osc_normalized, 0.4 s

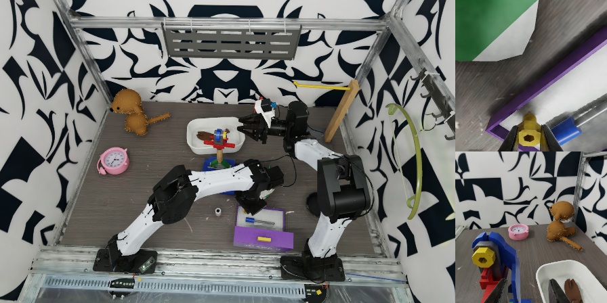R 395 -63 266, 12 99 -4, 99 -12 -2, 35. L 192 -98 37, -2 3 -100, -78 -63 0, 21. Camera -169 -36 925, 56 2 -82, 4 -100 0

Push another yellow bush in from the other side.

[0.000, 0.000, 0.000, 0.000, 0.000, 0.000, 0.20, 0.001, -0.002, 0.024, -0.005, 0.000, -0.003, 1.00]
